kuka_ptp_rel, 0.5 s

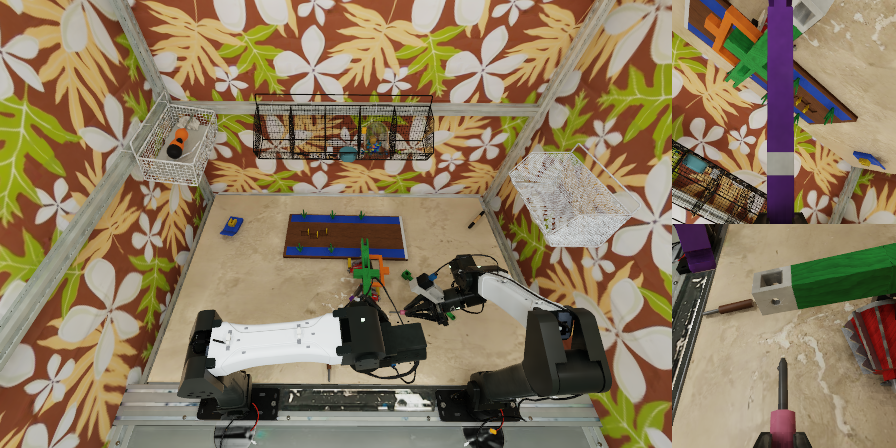R joints 3 84 45 -54 -63 -80, 204 -140 115, -9 88 -46, 97 -2 -23, 11. L joints -84 94 92 -82 -51 58, 165 15 252, 77 1 -64, -42 76 -49, 11. Camera -109 64 874, 63 0 -78, 0 -100 1

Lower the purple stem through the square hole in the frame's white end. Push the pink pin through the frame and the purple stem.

R: PTP_REL {A1 0.05, A2 0.08, A3 0.16, A4 0.45, A5 0.42, A6 -0.26}
R: GRIP(0.0)
L: PTP_REL {A1 0.67, A2 4.10, A3 5.69, A4 0.46, A5 -3.09, A6 21.45}
L: GRIP(0.0)
